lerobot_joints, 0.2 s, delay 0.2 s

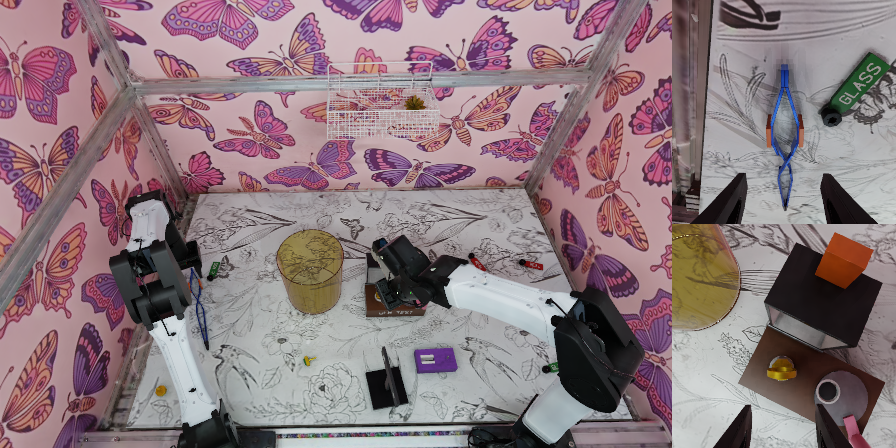R joints 41 96 66 -31 8 13, 315 -52 113, 43 22 -87, 45 -89 1, 43. L joints 22 137 121 -84 0 1, 392 460 64, -16 -6 -99, 36 -93 0, 54. Camera -117 66 887, 64 0 -77, -2 -100 -2
{"right_j1.pos": 41.2, "right_j2.pos": 95.9, "right_j3.pos": 65.8, "right_j4.pos": -31.5, "right_j5.pos": 7.8, "right_j6.pos": 12.5, "right_grip.pos": 46, "left_j1.pos": 21.8, "left_j2.pos": 136.8, "left_j3.pos": 120.5, "left_j4.pos": -83.6, "left_j5.pos": -0.1, "left_j6.pos": 0.7, "left_grip.pos": 58}

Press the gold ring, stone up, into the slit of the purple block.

{"right_j1.pos": 41.1, "right_j2.pos": 97.3, "right_j3.pos": 65.3, "right_j4.pos": -29.5, "right_j5.pos": 7.7, "right_j6.pos": 12.4, "right_grip.pos": 47, "left_j1.pos": 21.8, "left_j2.pos": 136.8, "left_j3.pos": 120.5, "left_j4.pos": -83.6, "left_j5.pos": -0.1, "left_j6.pos": 0.7, "left_grip.pos": 59}
